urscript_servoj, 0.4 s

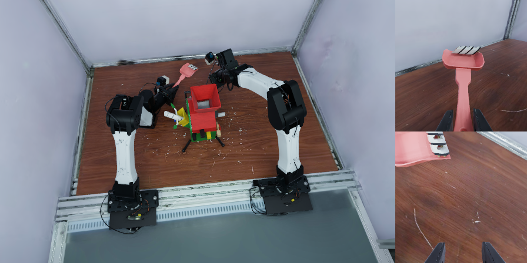R joints 24 119 92 -23 0 -9, 504 -85 105, 59 25 -77, 49 -86 10, 35. L joints -12 135 59 71 31 2, 509 111 65, 74 -67 -7, -67 -74 2, 18. Camera -199 45 936, 46 -2 -89, -9 -100 -2
servoj([0.4115, 2.0757, 1.6133, -0.3996, 0.0067, -0.1504]) # right
rq_move(154) # right
servoj([-0.2100, 2.3485, 1.0240, 1.2348, 0.5353, 0.0304]) # left
rq_move(202) # left

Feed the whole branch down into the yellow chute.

servoj([0.4167, 2.1226, 1.6503, -0.3755, 0.0230, -0.1121]) # right
rq_move(153) # right
servoj([-0.2249, 2.3979, 1.1083, 1.1454, 0.7093, 0.0771]) # left
rq_move(255) # left
